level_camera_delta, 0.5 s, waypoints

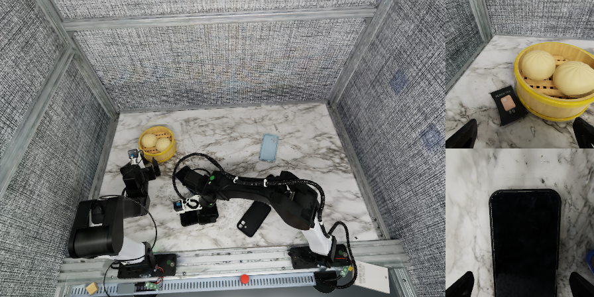R -106 880 292, -31 95 -7, -22 0 98, 94. L -356 822 478, -25 36 90, 97 4 26, 94. Camera 921, -2 83 55, 100 3 0

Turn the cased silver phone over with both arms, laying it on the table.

R504515504500499500501 L500500500
